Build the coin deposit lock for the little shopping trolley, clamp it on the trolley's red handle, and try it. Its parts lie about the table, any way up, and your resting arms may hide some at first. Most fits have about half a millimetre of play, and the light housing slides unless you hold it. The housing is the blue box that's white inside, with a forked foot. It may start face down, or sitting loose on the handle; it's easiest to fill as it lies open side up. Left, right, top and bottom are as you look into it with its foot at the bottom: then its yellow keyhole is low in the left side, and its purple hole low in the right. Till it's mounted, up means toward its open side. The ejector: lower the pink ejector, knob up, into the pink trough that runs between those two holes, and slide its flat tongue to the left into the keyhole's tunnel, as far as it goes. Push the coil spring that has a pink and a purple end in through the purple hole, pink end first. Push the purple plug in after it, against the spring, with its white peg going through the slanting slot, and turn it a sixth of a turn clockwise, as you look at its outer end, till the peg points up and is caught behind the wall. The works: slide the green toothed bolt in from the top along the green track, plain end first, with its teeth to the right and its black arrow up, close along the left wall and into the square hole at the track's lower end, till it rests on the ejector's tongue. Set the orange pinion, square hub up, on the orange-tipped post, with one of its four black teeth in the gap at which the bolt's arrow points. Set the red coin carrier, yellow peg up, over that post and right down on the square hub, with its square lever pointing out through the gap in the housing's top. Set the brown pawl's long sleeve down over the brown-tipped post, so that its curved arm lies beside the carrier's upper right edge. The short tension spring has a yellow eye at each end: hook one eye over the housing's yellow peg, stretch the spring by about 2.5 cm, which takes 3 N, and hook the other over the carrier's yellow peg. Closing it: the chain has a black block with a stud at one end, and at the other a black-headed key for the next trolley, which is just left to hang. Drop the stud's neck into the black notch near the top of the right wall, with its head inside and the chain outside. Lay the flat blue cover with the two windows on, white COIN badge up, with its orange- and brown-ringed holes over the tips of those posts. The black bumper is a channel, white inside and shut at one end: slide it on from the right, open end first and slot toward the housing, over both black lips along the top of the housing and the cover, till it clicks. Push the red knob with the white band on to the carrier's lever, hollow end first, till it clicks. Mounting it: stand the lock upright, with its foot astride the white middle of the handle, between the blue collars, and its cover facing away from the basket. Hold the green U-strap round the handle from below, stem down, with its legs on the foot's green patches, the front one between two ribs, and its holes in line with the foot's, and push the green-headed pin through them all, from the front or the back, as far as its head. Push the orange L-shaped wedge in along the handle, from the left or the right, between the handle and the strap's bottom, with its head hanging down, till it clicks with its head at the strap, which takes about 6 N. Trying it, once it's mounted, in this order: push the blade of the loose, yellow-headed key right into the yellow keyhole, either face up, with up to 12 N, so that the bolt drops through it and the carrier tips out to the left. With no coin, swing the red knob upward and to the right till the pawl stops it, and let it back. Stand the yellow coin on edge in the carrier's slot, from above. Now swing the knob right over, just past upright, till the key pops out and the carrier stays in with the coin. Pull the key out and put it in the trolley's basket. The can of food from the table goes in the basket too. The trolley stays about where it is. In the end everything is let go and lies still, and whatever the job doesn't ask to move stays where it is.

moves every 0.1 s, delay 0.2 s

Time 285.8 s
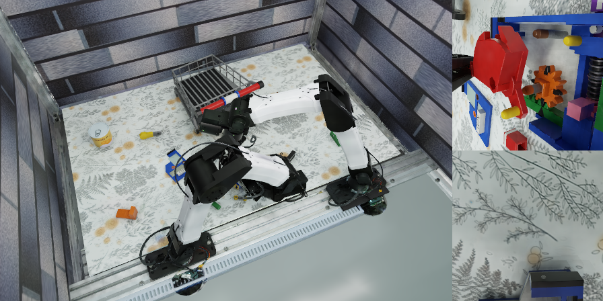C554 R496724407483597518563497577007 L507723385448559562550580466016

R497498495498498502500
R499497497
R499495499
R499495500
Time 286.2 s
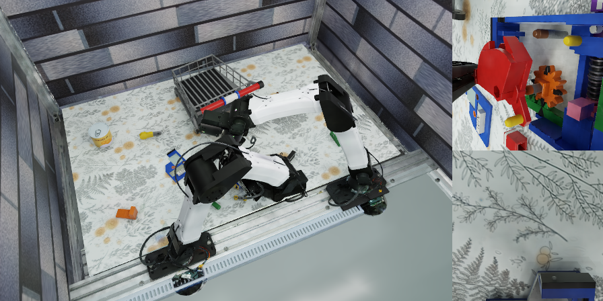C554 R496725405481597516562499579007 L507723385448559562550580466016

R499496501
R499496501
R499496501
R500496501
R500496501
R500496501
R500496501
R500498501
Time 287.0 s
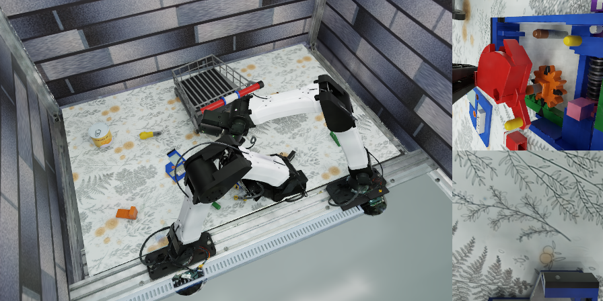C554 R495724405481597516561499579007 L507723385448559562550580466016

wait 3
R498502500500499501500
R496504499501498502500
R495505498500497503500
R497508498
